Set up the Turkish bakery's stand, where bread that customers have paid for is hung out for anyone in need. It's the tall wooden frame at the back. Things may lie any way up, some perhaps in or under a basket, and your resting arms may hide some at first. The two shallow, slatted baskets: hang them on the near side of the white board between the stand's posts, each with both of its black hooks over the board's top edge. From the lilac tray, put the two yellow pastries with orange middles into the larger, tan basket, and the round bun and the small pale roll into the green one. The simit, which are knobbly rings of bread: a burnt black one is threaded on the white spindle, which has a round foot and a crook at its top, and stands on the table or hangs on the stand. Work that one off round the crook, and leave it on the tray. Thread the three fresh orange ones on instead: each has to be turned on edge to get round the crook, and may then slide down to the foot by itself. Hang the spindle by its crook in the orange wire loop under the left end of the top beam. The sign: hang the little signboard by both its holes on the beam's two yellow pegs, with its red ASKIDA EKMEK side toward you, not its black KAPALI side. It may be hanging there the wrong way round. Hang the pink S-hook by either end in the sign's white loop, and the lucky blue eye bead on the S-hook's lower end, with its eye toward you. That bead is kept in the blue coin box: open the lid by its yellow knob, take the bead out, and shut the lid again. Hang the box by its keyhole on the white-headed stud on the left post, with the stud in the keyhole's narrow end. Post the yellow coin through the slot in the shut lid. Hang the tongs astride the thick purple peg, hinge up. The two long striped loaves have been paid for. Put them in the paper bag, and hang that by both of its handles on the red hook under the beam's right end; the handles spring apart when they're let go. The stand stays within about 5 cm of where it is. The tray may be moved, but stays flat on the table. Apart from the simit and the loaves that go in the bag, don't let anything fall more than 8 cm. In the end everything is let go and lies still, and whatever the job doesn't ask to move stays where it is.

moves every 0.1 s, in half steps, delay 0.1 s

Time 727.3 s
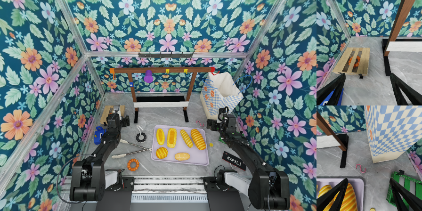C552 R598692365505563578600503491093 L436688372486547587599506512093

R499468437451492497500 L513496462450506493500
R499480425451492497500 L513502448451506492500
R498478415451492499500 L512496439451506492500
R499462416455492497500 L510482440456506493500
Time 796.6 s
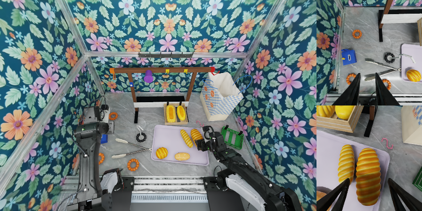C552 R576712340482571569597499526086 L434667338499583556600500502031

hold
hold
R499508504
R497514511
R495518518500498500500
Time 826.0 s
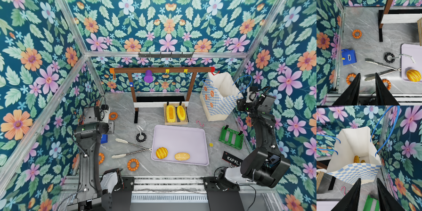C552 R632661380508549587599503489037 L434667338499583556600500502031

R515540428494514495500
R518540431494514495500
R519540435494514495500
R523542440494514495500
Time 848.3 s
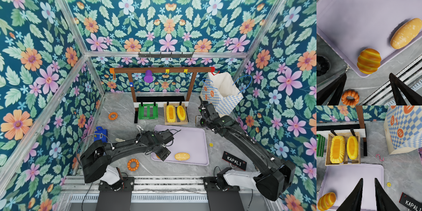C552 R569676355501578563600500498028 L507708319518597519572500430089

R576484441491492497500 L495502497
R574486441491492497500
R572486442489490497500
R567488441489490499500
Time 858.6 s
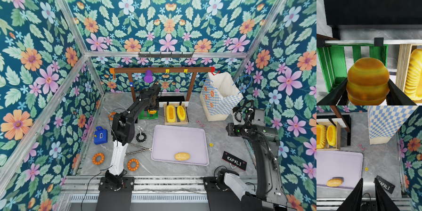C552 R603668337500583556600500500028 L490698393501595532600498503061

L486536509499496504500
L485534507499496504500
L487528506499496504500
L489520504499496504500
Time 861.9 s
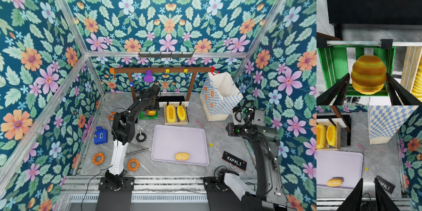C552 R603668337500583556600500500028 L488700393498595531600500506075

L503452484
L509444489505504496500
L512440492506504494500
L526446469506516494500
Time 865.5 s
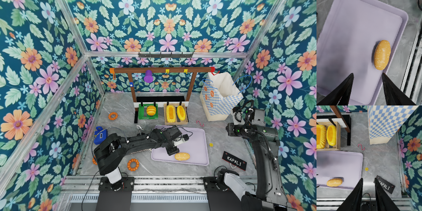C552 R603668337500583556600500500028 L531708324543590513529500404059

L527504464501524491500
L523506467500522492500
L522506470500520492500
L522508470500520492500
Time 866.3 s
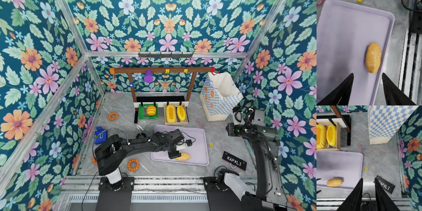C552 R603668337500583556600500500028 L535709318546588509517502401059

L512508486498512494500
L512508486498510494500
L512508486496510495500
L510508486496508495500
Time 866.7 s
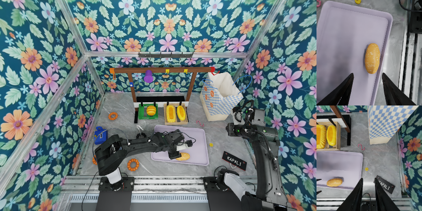C552 R603668337500583556600500500028 L535709317547588508514502401059

L506506492497506497500
L503502495
hold
hold
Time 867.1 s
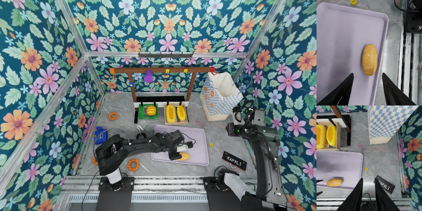C552 R603668337500583556600500500028 L536710316549587505511500401059

hold
hold
L513524500501502502500
L523542499501506502500
L529552499501508502500
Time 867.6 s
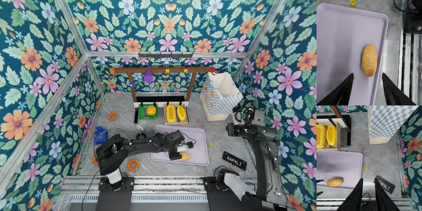C552 R603668337500583556600500500028 L537711316549587505510500401059

L523532499502506499500
L522516504503504495500
L522512504503502495500
L516512503
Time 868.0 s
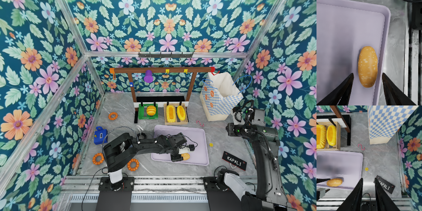C552 R603668337500583556600500500028 L540718315548588503507500400059

L513516502
L513512502
L511506503
L511508503
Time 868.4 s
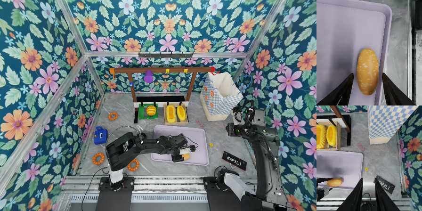C552 R603668337500583556600500500028 L542721315548588503507500400059

L511508503
L512508505
L512510505
L514510504
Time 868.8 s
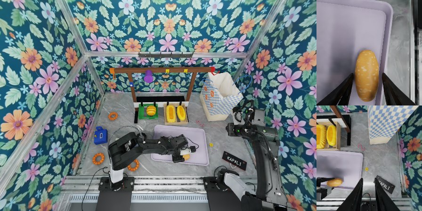C552 R603668337500583556600500500028 L543723315548588502506499400059

L514506506
L512502505
L509496508
L506494506
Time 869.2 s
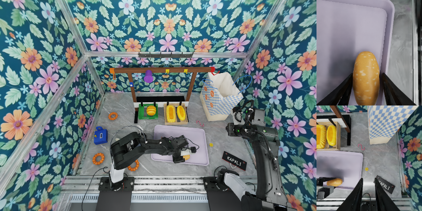C552 R603668337500583556600500500028 L544724315548588502506499400059

L506494506
L506494506501498497495
L506494506501498497495
L506496506501498497495
L504496505501498497495
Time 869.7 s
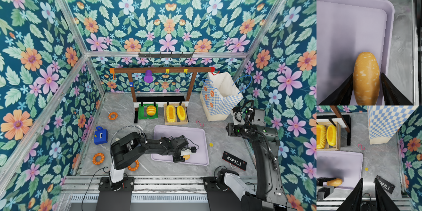C552 R603668337500583556600500500028 L544724315548587502506500400055

L504496505502498499495
L504496505502498499495
L501496504500498500495
L499500503500498500495
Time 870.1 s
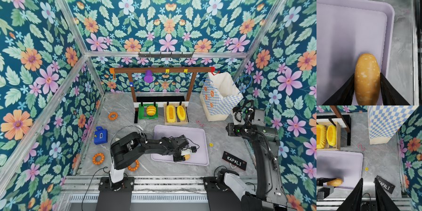C552 R603668337500583556600500500028 L545724315549587503506500400048

L498502501501498502495
L496502501501500502495
L498502501501500502495
L498502501501500502495
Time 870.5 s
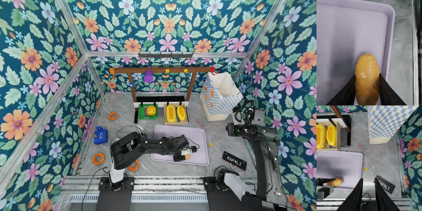C552 R603668337500583556600500500028 L545724316549587503507500400042

L498502501500500500495
L497502499500500500495
L497502499500500500495
L497502499500500500495
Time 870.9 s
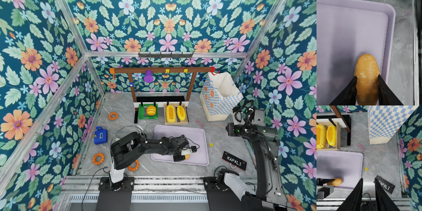C552 R603668337500583556600500500028 L545724316549587504507500400037

L497502499500500500495
L497502499500500500495
L497502499500500500508
hold
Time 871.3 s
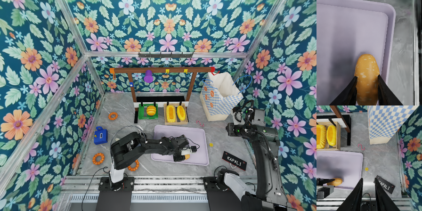C552 R603668337500583556600500500028 L545724316549587504507500400036

hold
hold
L496462501
L493422504498498501500
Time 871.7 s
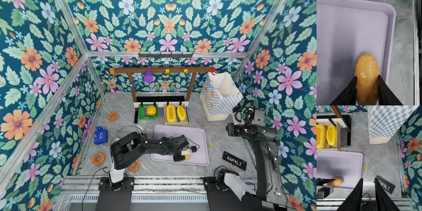C552 R603668337500583556600500500028 L545724316549587504507500400036

L470394526500484500500
L456374545501472497500
L439388559501462497500
L434414563500458500500
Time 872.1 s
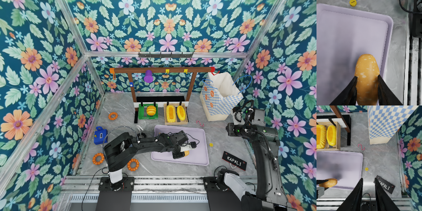C552 R603668337500583556600500500028 L541712319549587508514501401036

L438440551499462503500
L440446550499464503500
L439438553500464500500
L443434553501464497500
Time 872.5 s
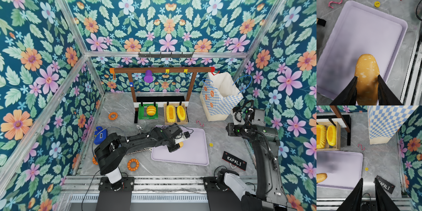C552 R603668337500583556600500500028 L532705328545588516533501406036

L444426555503464495500
L444426555503462495500
L447432550503464495500
L443430552503464497500
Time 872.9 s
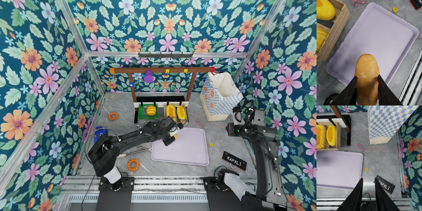C552 R603668337500583556600500500028 L523698337542587524549500413036

L441430552503462497500
L442432550503464497500
L440430550503464497500
L438430549503464497500
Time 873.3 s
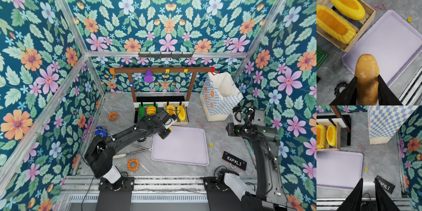C552 R603668337500583556600500500028 L515692345537587532565501424036

L442432548503464497500
L437432547503464497500
L437430547503462497500
L439434545504464499500
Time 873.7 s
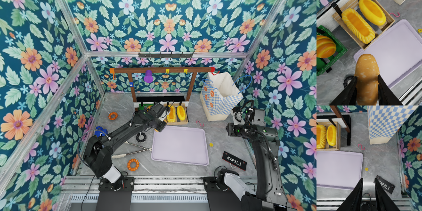C552 R603668337500583556600500500028 L507685354531587539577501436036

L437436547504462499500
L435444546500462500500
L437452545498464501500
L444466547501466502500
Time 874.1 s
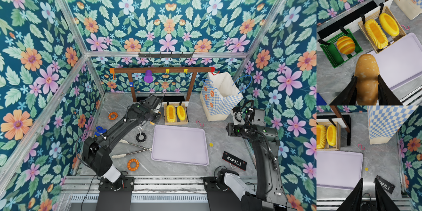C552 R603668337500583557600500500028 L498675362525585546588500452036

L451480545503468501500
L454482546504470501500
L454480552508470500500
L455486558510470499500
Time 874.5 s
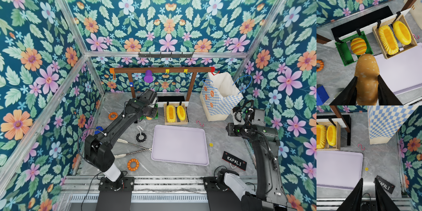C552 R603668337500583557600500500028 L491674369517585550594501466036

L458496561511470496500
L460502567513470496500
L463504570515470495500
L460522567513470496500
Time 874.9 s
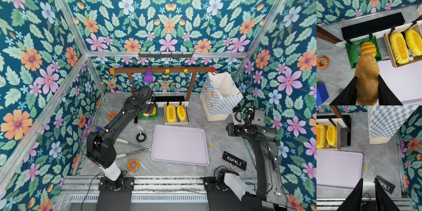C552 R603668337500583557600500500028 L484675377510583554598501479036

L457542562508470498500
L453558557503470497500
L457564551499472498500
L463558543499476498500
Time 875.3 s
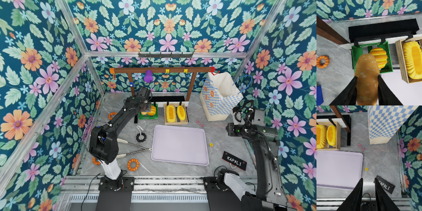C552 R603668337500583557600500500028 L478683385503583556600501493036

L471546534499480498500
L475536527502482499500
L480528523502486499500
L486524521504490501500
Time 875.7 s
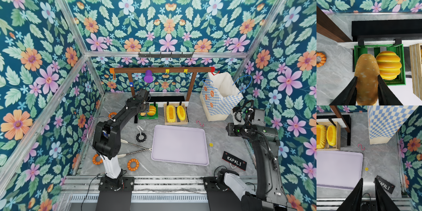C552 R603668337500583557600500500028 L474692389499584554600500502036

L489516518503494501500
L490514516503494501500
L490512516
L489510512
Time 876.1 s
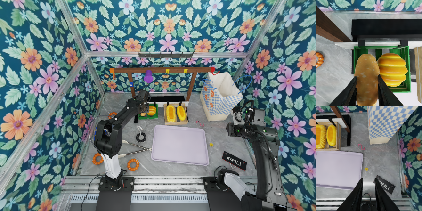C552 R603668337500583557600500500028 L474695391499584554600499503036

L489512512
L488516510
L488514510
L488514510
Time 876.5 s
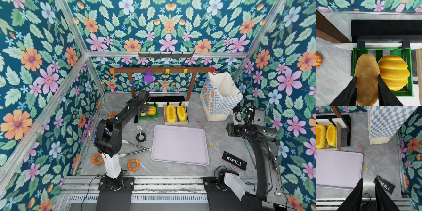C552 R603668337500583557600500500028 L474697392499584554600499504036

L489512512
L490510509
L490508507
L489504506
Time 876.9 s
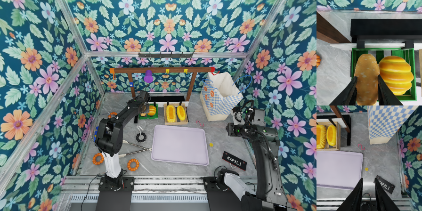C552 R603668337500583557600500500028 L474698393499584554600499504036

L489502506
L489502506
L491502505
L495502504
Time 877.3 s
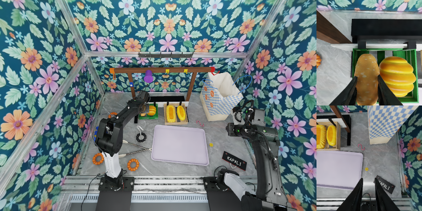C552 R603668337500583557600500500028 L473699393498584554600500505036

hold
hold
hold
hold
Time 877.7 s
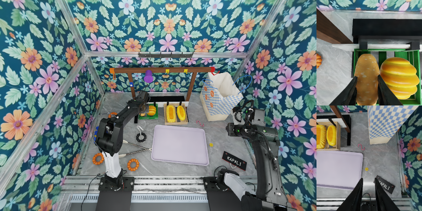C552 R603668337500583557600500500028 L472699393497584554600500506036

L500498500502500499517
L500498500502500499517
L500498500500500500510
hold
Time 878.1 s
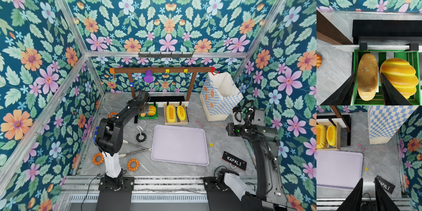C552 R603668337500583557600500500028 L473699394497583555600500506052

hold
hold
R504518492492490494540 L501474483
R510534486484480488540 L503446470
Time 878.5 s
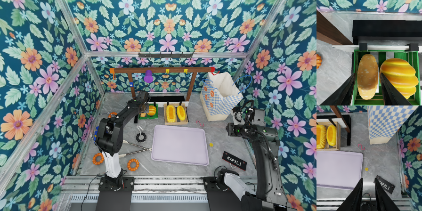C552 R603668337500583556600499500037 L472699394497583555600500506052

R512538484482480489532 L505440469
R512552477473474488512 L504408467
R510558472469470487506 L508390464508502498500
R506552473472472490500 L506402467506502498500
